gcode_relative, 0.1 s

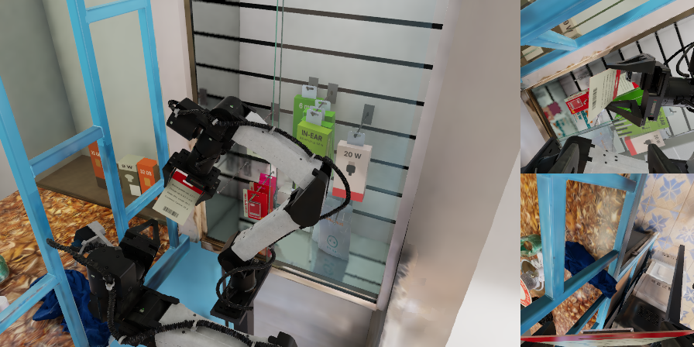R 141 -152 296, 49 8 -87, -85 -18 -49, 79. L 122 9 299, 24 -97 3, -43 -8 90, 55. Camera -343 515 847, 33 -78 -53, -92 -39 0

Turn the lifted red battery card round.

T1 G91 G1 X-2.6 Y15.7 Z3.8 A3.5 B1.1 C2.3 S68.2
T2 G91 G1 X0.0 Y0.0 Z0.0 A0.0 B0.0 C0.0 S54.0
